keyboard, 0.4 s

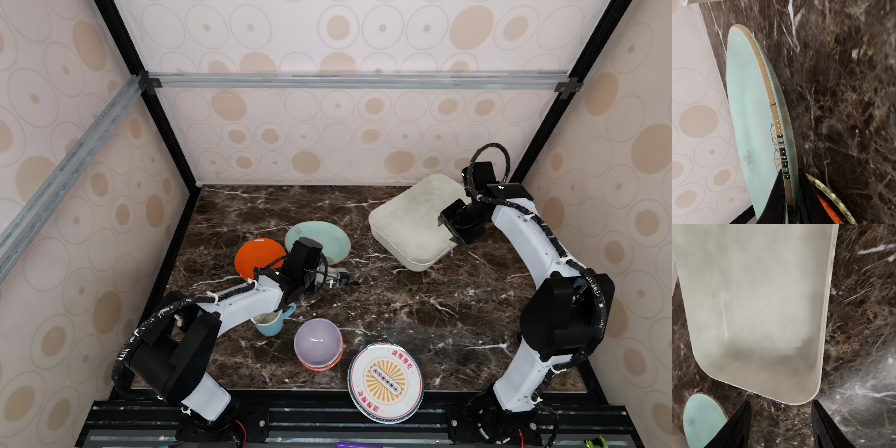R 299 695 547, -14 91 38, 59 39 -71, 44. L -62 777 496, 17 67 72, -16 74 -65, 9. Camera 874, 0 77 63, 100 0 0

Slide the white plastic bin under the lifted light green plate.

R> a1 r8 w4 i2 L> d2 r11 s6 i4 q7 j2 x9
